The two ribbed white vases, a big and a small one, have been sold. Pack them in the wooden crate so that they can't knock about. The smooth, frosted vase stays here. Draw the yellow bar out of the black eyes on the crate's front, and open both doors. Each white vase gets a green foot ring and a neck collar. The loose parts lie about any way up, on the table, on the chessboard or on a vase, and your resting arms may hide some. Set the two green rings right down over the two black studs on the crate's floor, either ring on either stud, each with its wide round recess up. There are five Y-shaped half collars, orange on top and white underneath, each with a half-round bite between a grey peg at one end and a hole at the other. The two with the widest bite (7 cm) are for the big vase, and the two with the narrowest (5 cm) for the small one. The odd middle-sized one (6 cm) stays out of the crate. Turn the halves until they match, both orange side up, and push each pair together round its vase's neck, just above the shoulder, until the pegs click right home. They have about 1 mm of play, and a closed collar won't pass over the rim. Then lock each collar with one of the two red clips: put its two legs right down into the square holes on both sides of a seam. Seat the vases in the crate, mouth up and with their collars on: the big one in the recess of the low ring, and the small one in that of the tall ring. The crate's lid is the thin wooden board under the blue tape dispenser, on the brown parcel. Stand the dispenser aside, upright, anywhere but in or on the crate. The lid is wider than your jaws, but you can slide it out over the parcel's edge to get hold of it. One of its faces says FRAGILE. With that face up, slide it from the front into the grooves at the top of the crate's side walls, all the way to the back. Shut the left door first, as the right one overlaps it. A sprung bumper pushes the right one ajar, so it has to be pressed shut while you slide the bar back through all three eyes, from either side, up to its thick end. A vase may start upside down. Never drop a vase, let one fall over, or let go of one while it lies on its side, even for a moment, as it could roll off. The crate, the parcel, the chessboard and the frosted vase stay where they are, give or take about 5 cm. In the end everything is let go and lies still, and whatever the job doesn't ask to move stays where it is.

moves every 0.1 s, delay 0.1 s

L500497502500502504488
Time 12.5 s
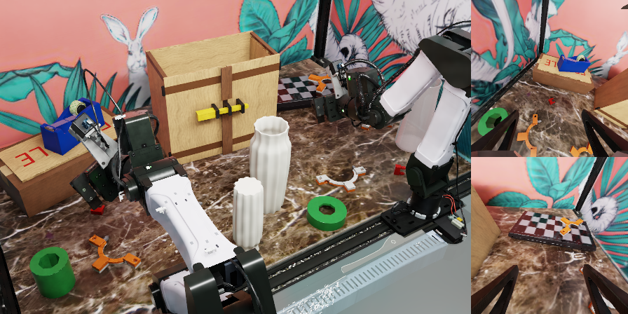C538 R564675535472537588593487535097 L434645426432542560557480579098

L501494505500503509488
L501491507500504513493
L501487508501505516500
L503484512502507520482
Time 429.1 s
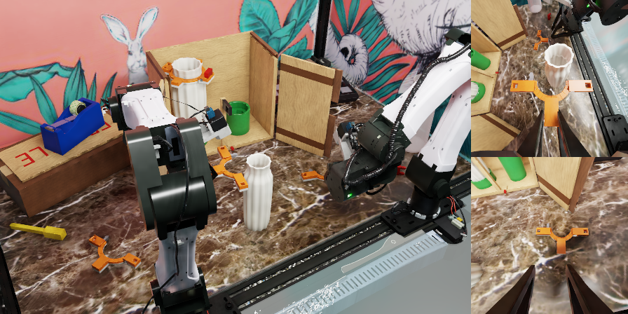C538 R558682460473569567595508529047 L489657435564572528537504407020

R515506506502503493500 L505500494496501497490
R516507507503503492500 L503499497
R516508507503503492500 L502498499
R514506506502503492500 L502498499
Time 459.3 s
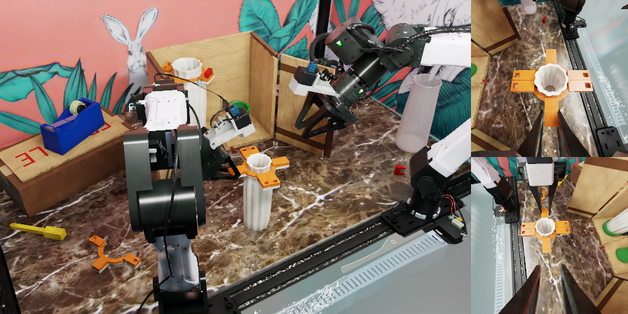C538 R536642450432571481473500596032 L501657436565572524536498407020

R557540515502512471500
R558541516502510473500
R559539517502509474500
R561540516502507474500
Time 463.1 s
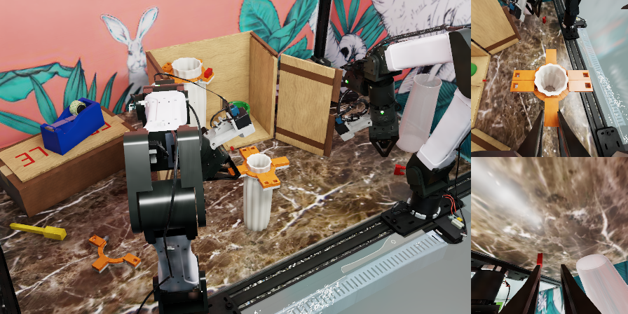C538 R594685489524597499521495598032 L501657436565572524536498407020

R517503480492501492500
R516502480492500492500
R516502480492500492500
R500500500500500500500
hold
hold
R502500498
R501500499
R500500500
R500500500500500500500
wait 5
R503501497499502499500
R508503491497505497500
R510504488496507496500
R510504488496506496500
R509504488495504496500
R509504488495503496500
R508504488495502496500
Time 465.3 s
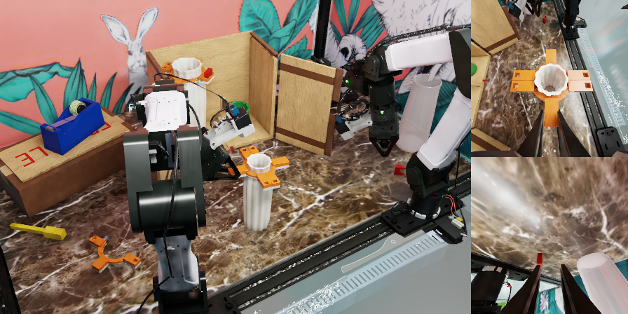C538 R594685489524597499524495597032 L501657436565572524536498407020

R508504488495502496500
R508504488495502496500
R508504488495502496500
R508504488495502496500
R508504488495502496500
R508504488495501496500
R508504488495501496500
R509504488495501496500
R509504488495501496500
R509504488495501496500
R508504488495501496500
R508504488495501496500
R508504489495501496500
R508504489495501496500
R507504489495501496500
R507503489496501497500
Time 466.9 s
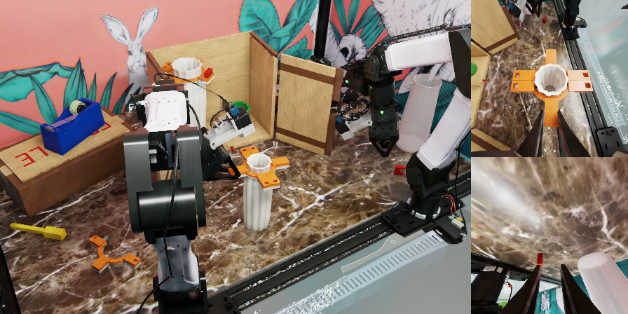C538 R594685489524597499525495597032 L501657436565572524536498407020

R507503489496501497500
R508503490496501497500
R507503489496501497500
R507503489496501497500
R507503489496501497500
R507503489496501497500
R507503489496501497500
R507503489496501497500
R507502490496500497500
R507501490496500497500
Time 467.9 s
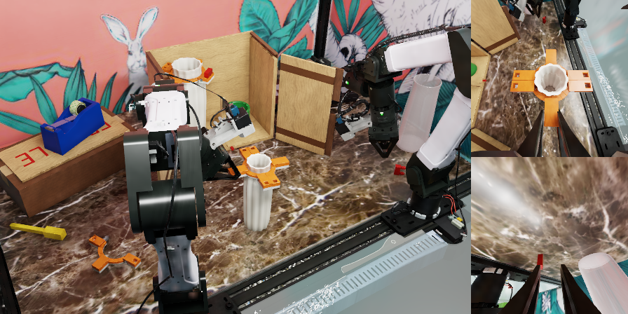C538 R595686489525597499526495596032 L501657436565572524536498407020

R506500491496499497500
R506499492496499497500
R506499492496499497500
R506499492496499497500
R505499492496499497500
R506499492496499497500
R505499493496500497500
R505499493497500498500
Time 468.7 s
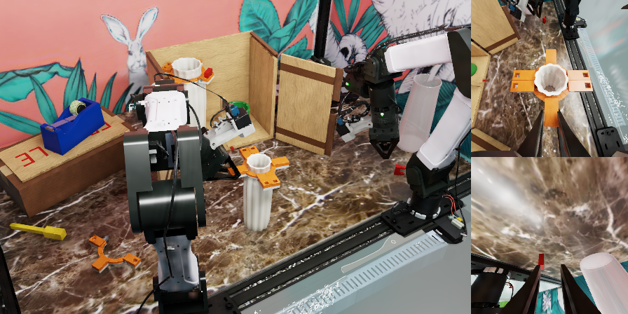C538 R595686488525597498526495596032 L501657436565572524536498407020

R505499494497499498500
R505499494497499498500
R505499494497499498500
R504499494497499498500
R504499494497499498500
R504499494497499498500
R505499494497499498500
R505499494497499498500
R504499494497499498500
R504499495
R504499495
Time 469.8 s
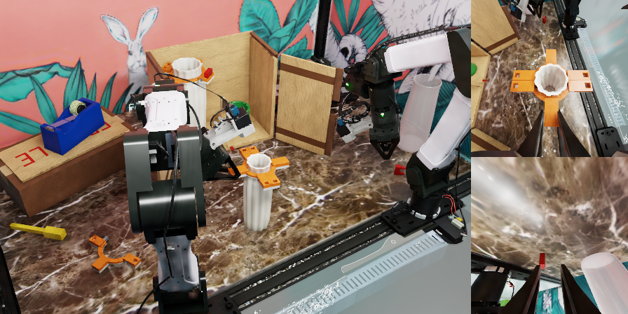C538 R595686488526597497526496596032 L501657436565572524536498407020

R505500493497500497500
R507500491496501497500
R509501489495502496500
R509501489495503496500
R509501490496503496500
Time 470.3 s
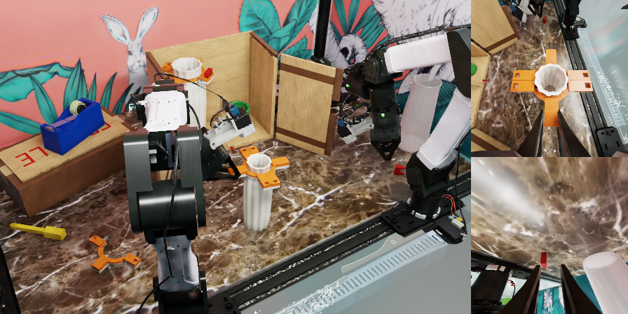C538 R596686487527596495527497596032 L501657436565572524536498407020

R509502490496504496500
R509502492497503496500
R507501493497502497500
R506500495497501497500
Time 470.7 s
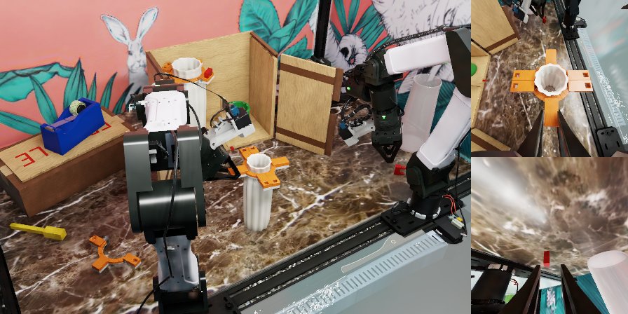C538 R597687485528596493529499596032 L501657436565572524536498407020

R505499495497501498500
R505499495498501498500
R505499495498501498500
R505499496
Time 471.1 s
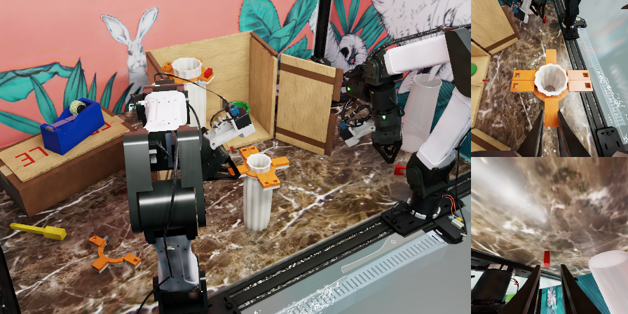C538 R597687485528596492530499595032 L501657436565572524536498407020

R505499496
R505499496
R504499495
R504499495
R504499496
R504499496
R503499496
R503499496
R503499497
R503499497
R503499497
R503499497
R503499497
R503499497
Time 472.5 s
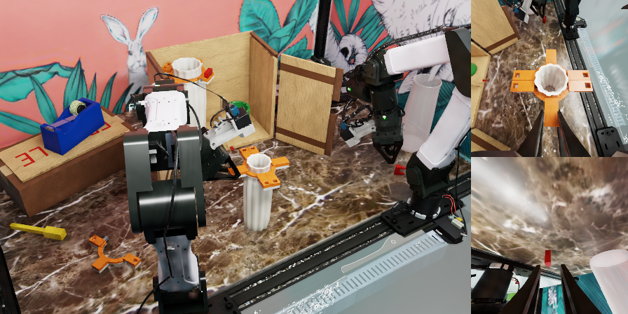C538 R598687485529595491531500595032 L501657436565572524536498407020

R502500498
hold
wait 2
R502505505503495501500
R502510510506489503500
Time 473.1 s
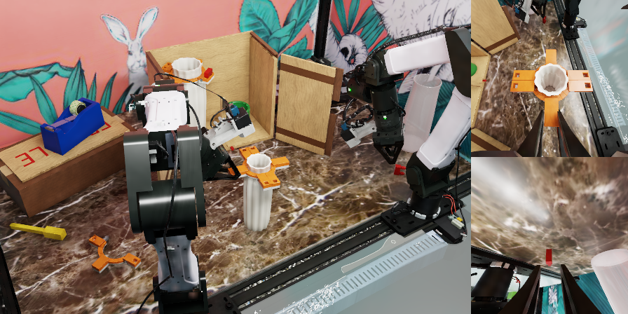C538 R598687484529595490530501595032 L501657436565572524536498407020

R504515508505490502500
R503515508504492502500
R501512508503495501500
R499510508503497501500
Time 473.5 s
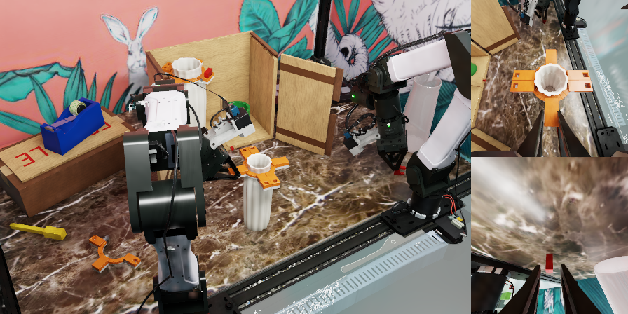C538 R601691483530595492525500597032 L501657436565572524536498407020

R499508508503498501500
R499508507502498501500
R500507506502498501500
R500507505
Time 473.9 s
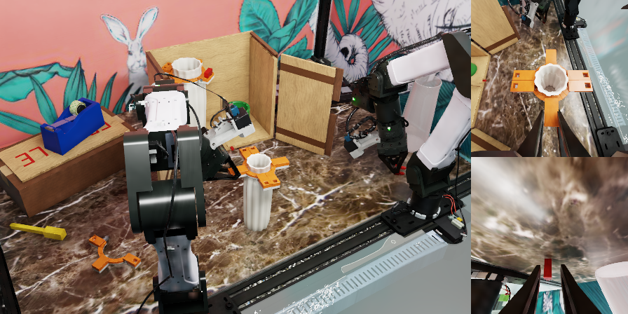C538 R601693483530595493524500597032 L501657436565572524536498407020

R501507504
R501505502501500500500
R501502500500501500500
R501500499500502499500
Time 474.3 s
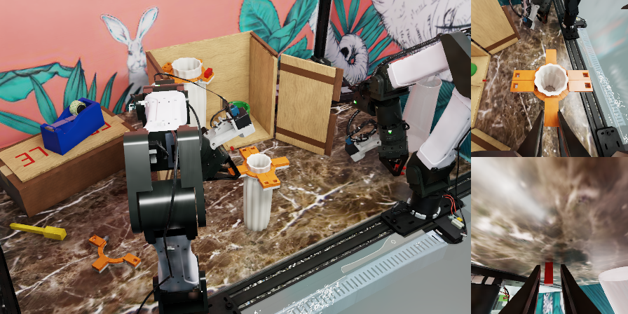C538 R602695483530595492524500597032 L501657436565572524536498407020

hold
hold
hold
hold
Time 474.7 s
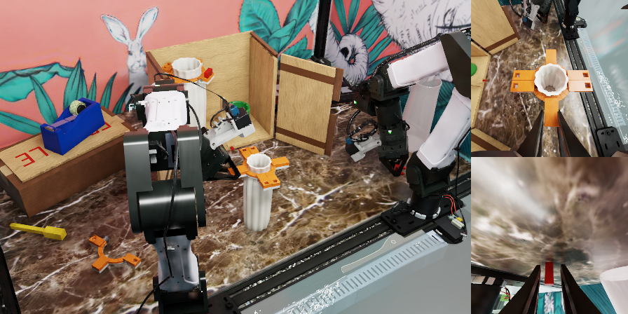C538 R602695483530595492526500597032 L501657436565572524536498407020

hold
R501500499499500500468
R501499497498500499468
R500491499499499500487
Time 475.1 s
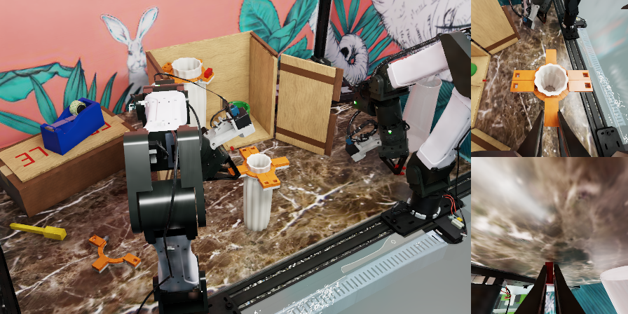C538 R602695482530595491526500597011 L501657436565572524536498407020

R499483501500499501490
R498473504502500501490
R496465508504500503490
R495466508505500503490
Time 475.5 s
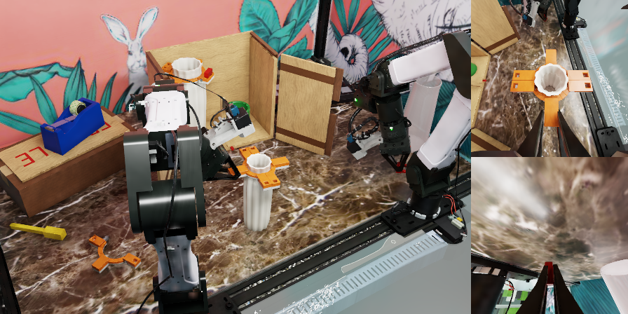C538 R602690483531595491526501597010 L501657436565572524536498407020

R496470506504499502490
R499482501501499501490
R500492498499500500490
R501498497498500500490
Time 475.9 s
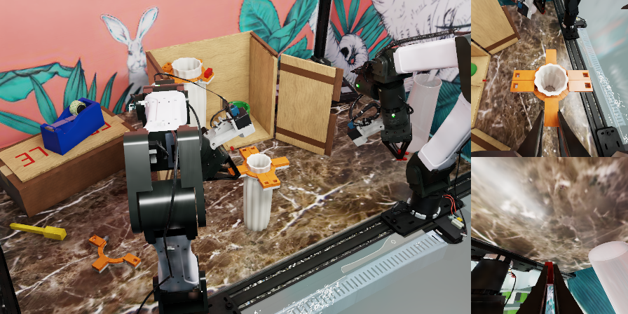C538 R602684483530595493526499597010 L501657436565572524536498407020

R500499499
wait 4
R494496498499498505490
R490492495498497509490
R486489494497496513490
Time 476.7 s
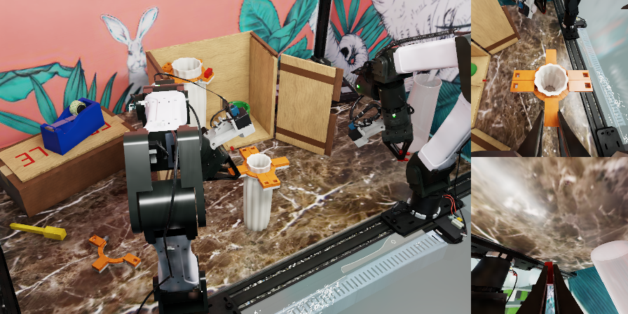C538 R602684482529595490525502597010 L501657436565572524536498407020

R482485494498495516490
R473479490499494520490
R466475485499494524490
R458470479500496527490
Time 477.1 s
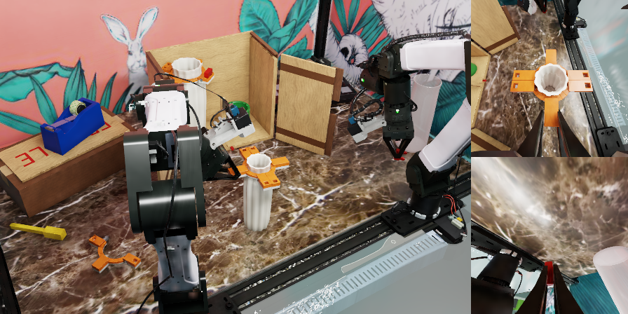C538 R598680480517598490522506597010 L501657436565572524536498407020

R453468474499498528490
R451469473499499527490
R453471474498500525490
R457474477498501522490
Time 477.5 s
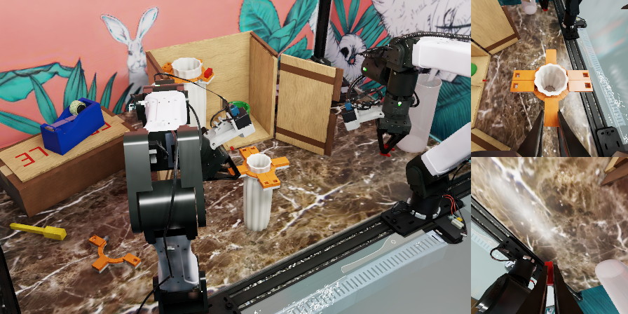C538 R586672473494599491515510598010 L501657436565572524536498407020

R458475482499500521490
R458475485500500520490
R457474488502500521490
R455474490503500522490
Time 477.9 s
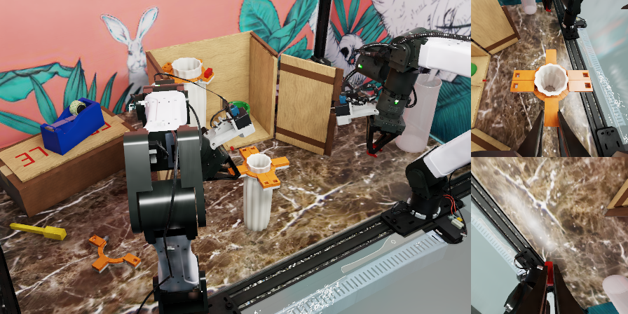C538 R577667466479597489510513599010 L501657436565572524536498407020

R453471488503499523490
R451469485502499524490
R449467483501499524490
R457470488500501521490
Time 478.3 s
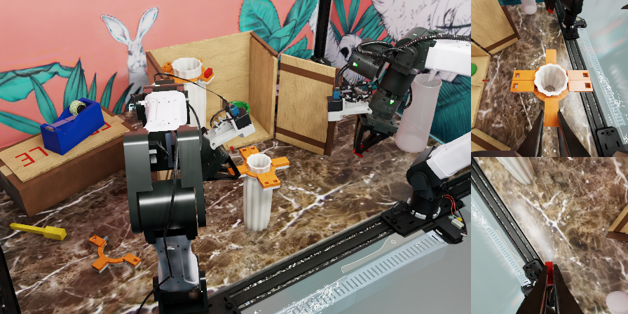C538 R567662460467594489503513599010 L501657436565572524536498407020

R456469488500501522490
R453467487501500523490
R449463482503498526490
R458467489503500522490
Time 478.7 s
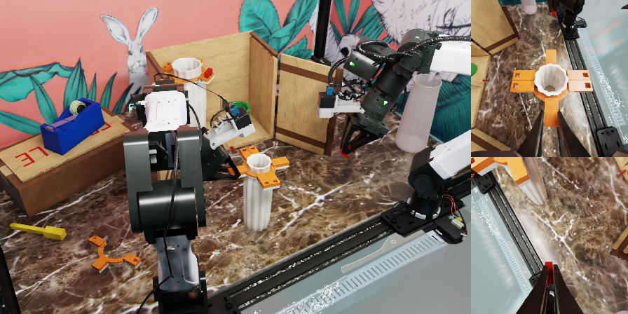C538 R558658454456589487498514599010 L501657436565572524536498407020

R457470489502501522490
R454473485500500522490
R450474478500497522490
R449473476499496524490
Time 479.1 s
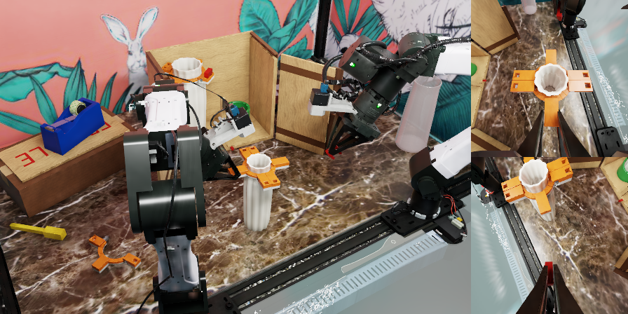C538 R549653448445582485492513599010 L501657436565572524536498407020

R449472476499497525490
R450470477499497526490
R449466475498496529490
R448462475497496531490
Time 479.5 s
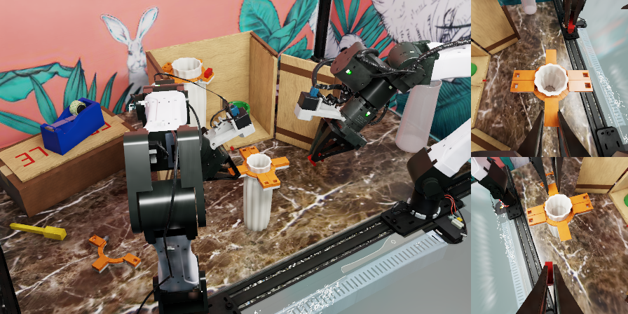C538 R539651439436574481484512598010 L501657436565572524536498407020

R454465478497496528490
R460465482498496527490
R465466484499496527490
R468467484500495526490
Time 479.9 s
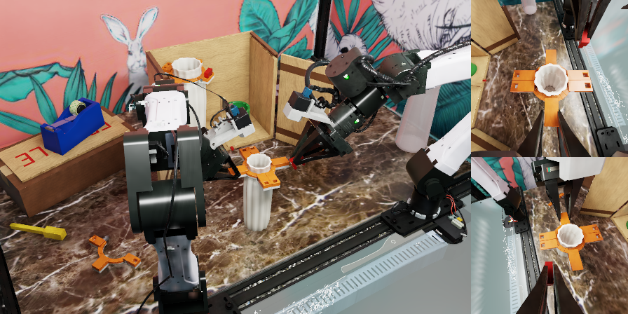C538 R528648433425562476476509597010 L501657436565572524536498407020

R469467483500494526490
R469467481498493529490
R470467479496491532490
R475467482496492528490
